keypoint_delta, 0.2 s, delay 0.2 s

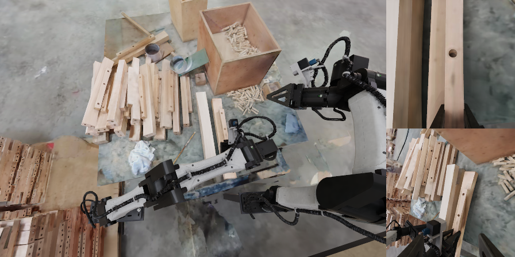R 282 469 293, -70 61 36, 71 66 26, 60. L 161 664 189, -7 85 53, 99 2 10, 19. Camera 735, 2 93 36, 100 -2 0

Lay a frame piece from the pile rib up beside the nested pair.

R500500500497497499503503501 L498515503482492508519493512
